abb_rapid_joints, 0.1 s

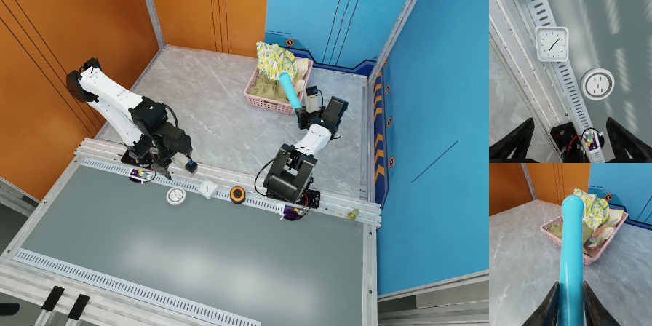R joints -19 50 28 -14 -50 -28, 276 -264 168, 74 56 -38, 59 -80 -3, 30. L joints -105 65 51 -67 2 4, -59 114 110, -8 -14 -99, -94 34 3, 91. Camera -461 -240 888, 52 14 -84, 26 -97 0
T_ROB_R: MoveAbsJ [-19.1,50.3,28.2,-14.2,-50.0,-27.8], vmax, fine, tool0;
T_ROB_R: g_MoveTo 29.9;
T_ROB_L: MoveAbsJ [-105.5,65.2,51.0,-66.5,2.4,4.2], vmax, fine, tool0;
T_ROB_L: g_MoveTo 90.7;

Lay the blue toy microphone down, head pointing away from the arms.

T_ROB_R: MoveAbsJ [-25.4,53.9,31.0,-8.8,-50.2,-25.0], vmax, fine, tool0;
T_ROB_R: g_MoveTo 0.0;
T_ROB_L: MoveAbsJ [-117.4,71.2,53.2,-67.5,-3.1,-9.8], vmax, fine, tool0;
T_ROB_L: g_MoveTo 91.7;
